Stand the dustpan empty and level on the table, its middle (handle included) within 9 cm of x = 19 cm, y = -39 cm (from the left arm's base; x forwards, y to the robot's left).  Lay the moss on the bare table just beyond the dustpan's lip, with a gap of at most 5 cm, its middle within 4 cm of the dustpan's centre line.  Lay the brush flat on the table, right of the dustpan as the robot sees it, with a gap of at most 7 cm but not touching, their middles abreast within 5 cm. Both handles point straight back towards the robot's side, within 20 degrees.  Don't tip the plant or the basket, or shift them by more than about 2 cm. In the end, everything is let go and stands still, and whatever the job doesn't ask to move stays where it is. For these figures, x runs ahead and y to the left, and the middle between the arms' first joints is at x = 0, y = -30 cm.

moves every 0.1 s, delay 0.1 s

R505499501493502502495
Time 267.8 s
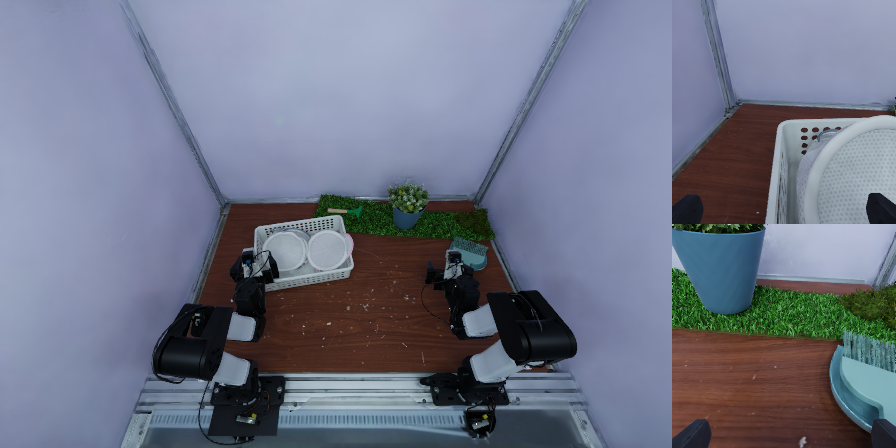C550 R583703378505527596600493496092 L426687375477505597597504523093

R510498503485504505495
R514495505480506507491
R516500504476507509494
R514518497469507510492
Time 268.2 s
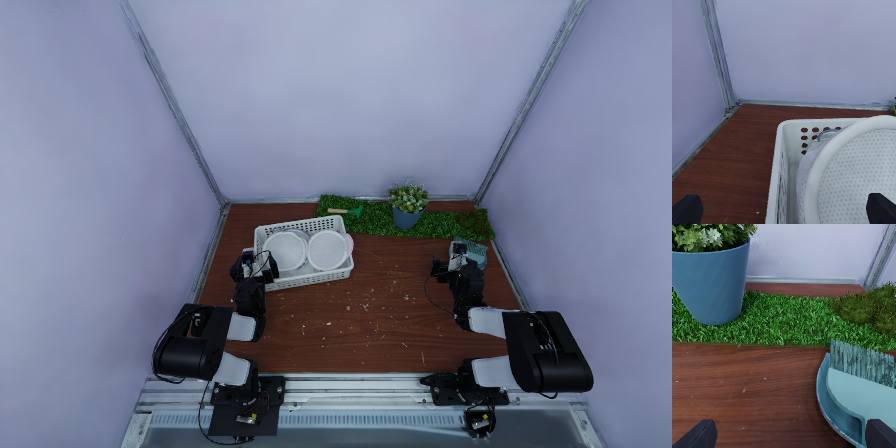C550 R586696381509533594600495492084 L426687375477505597597504523093

R513526492465507510494
R512523491466507511491
R513517492468507511494
R513518491469507511492
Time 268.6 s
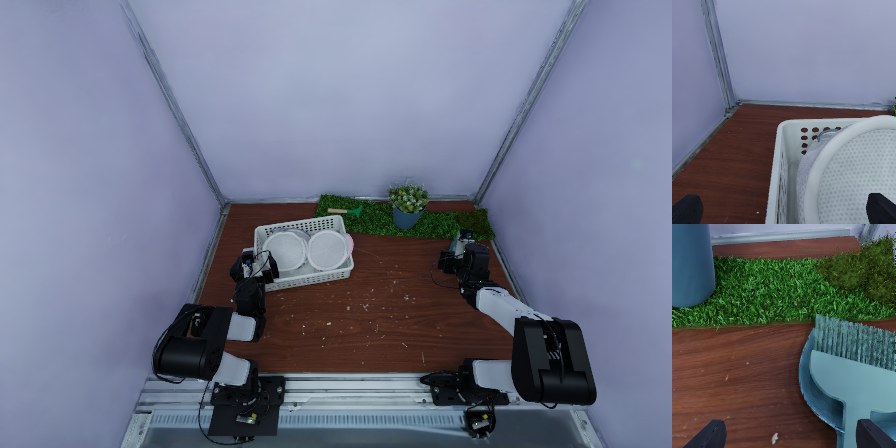C550 R592696383513560579599500484073 L426687375477505597597504523093

R512521490468507511494
R510521489469507511491
R510519489469508511494
R510518489470508511492
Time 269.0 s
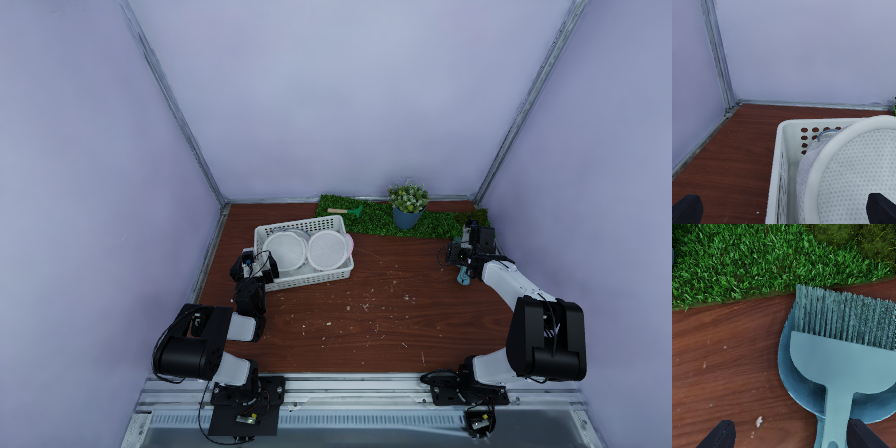C550 R597699384512578562597502478063 L426687375477505597597504523093

R511517488470508511494
R511518488471508511492
R510518487471508511494
R508518486472507510491
